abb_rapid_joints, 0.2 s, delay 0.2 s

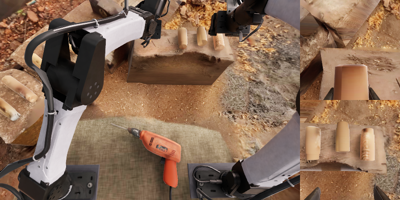R joints -2 113 90 -39 1 0, 487 -267 336, 47 -2 -88, -3 -100 0, 68. L joints -29 146 118 -24 -17 -21, 573 -9 253, 66 -2 -75, -4 -100 -1, 41. Camera 64 -5 768, 36 -2 -93, -1 -100 2
T_ROB_R: MoveAbsJ [-2.0,113.4,89.9,-38.9,0.6,0.0], vmax, fine, tool0;
T_ROB_R: g_MoveTo 67.6;
T_ROB_L: MoveAbsJ [-28.9,146.0,117.6,-24.4,-17.0,-20.7], vmax, fine, tool0;
T_ROB_L: g_MoveTo 40.8;

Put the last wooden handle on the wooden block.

T_ROB_L: MoveAbsJ [-28.4,154.1,126.4,-28.9,-14.8,-20.9], vmax, fine, tool0;
T_ROB_L: g_MoveTo 24.6;
